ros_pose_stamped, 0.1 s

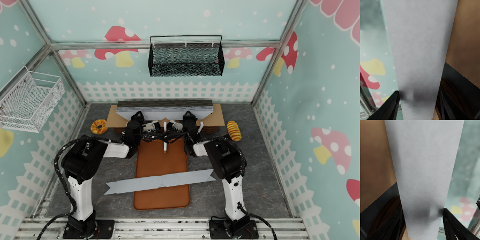R 527 -124 120, 98 2 -20, 20 0 98, 59. L 522 143 120, 98 2 -20, -20 -1 -98, 59. Camera -119 -75 894, 63 0 -78, 0 -100 0
right_pose: {position: {x: 0.5274, y: -0.1235, z: 0.1200}, orientation: {x: 0.542, y: 0.554, z: 0.452, w: 0.441}}
right_gripper: {position: 0.0591}
left_pose: {position: {x: 0.5223, y: 0.1427, z: 0.1199}, orientation: {x: -0.554, y: 0.540, z: -0.445, w: 0.451}}
left_gripper: {position: 0.0590}

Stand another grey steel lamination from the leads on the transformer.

right_pose: {position: {x: 0.5363, y: -0.1224, z: 0.1229}, orientation: {x: 0.534, y: 0.546, z: 0.457, w: 0.456}}
right_gripper: {position: 0.0542}
left_pose: {position: {x: 0.5317, y: 0.1434, z: 0.1237}, orientation: {x: -0.547, y: 0.531, z: -0.450, w: 0.465}}
left_gripper: {position: 0.0545}
